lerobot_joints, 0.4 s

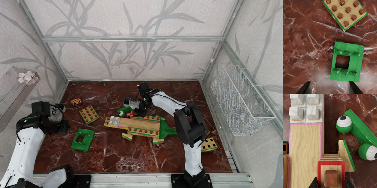R joints 30 114 88 -43 -23 -47, 359 -17 108, 8 51 -86, 99 -15 0, 31. L joints 17 59 53 -60 6 15, 229 355 174, 42 2 -91, 1 -100 -2, 50. Camera -130 -57 876, 64 0 -77, 0 -100 -1
{"right_j1.pos": 30.2, "right_j2.pos": 114.5, "right_j3.pos": 88.0, "right_j4.pos": -43.0, "right_j5.pos": -23.4, "right_j6.pos": -46.5, "right_grip.pos": 33, "left_j1.pos": 16.6, "left_j2.pos": 59.1, "left_j3.pos": 53.2, "left_j4.pos": -59.8, "left_j5.pos": 5.7, "left_j6.pos": 15.1, "left_grip.pos": 53}

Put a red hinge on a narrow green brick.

{"right_j1.pos": 30.2, "right_j2.pos": 115.0, "right_j3.pos": 86.5, "right_j4.pos": -41.2, "right_j5.pos": -23.2, "right_j6.pos": -46.5, "right_grip.pos": 53, "left_j1.pos": 15.9, "left_j2.pos": 66.1, "left_j3.pos": 55.4, "left_j4.pos": -54.8, "left_j5.pos": 4.6, "left_j6.pos": 12.6, "left_grip.pos": 89}
